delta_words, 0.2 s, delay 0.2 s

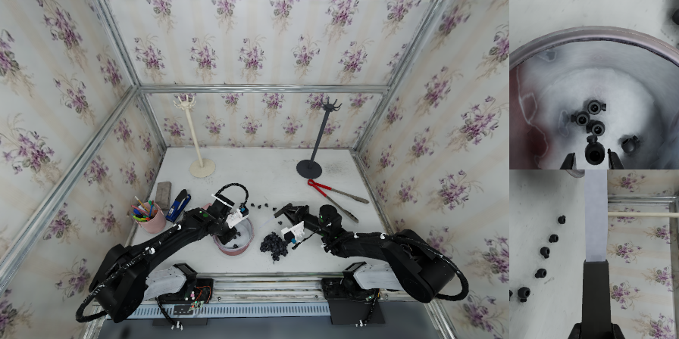R 137 748 421, -78 24 58, -18 -97 16, 17. L -81 800 352, 31 92 25, 60 2 -80, 23. Camera 874, 1 76 65, 100 -1 0

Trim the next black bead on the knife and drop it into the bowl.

R tipaway 0 close 17 L right 4 up 31 away 18 tipnear 1 cw 4 tipright 1 open 17
